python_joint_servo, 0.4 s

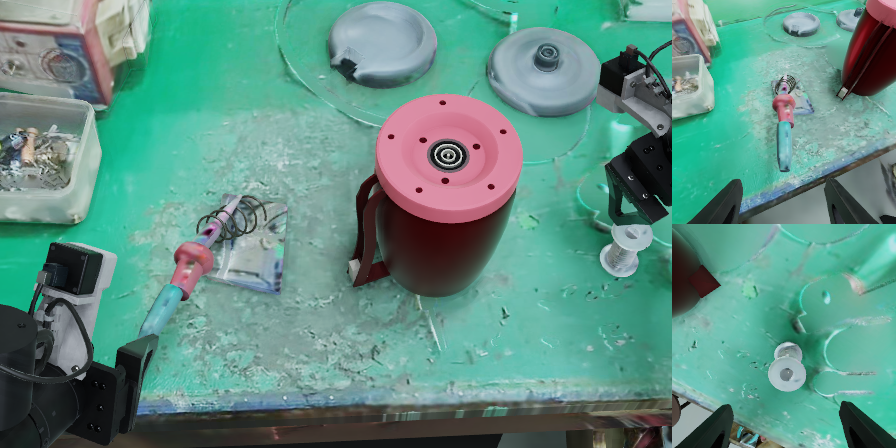R joints -1 145 154 -92 -8 -32, 501 -290 123, 13 15 -98, 53 -84 -6, 80. L joints -21 59 42 -17 -1 -1, 317 197 185, 78 -27 -57, -33 -94 -1, 61. Camera -2 3 855, 54 2 -84, 1 -100 -1
right.servo_j([-0.009, 2.523, 2.693, -1.601, -0.141, -0.566])
right.gripper.move(0.080)
left.servo_j([-0.367, 1.026, 0.727, -0.295, -0.018, -0.016])
left.gripper.move(0.061)

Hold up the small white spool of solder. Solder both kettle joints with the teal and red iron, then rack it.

right.servo_j([-0.008, 2.531, 2.713, -1.609, -0.142, -0.566])
left.servo_j([-0.369, 1.028, 0.726, -0.292, -0.030, -0.017])
left.gripper.move(0.062)
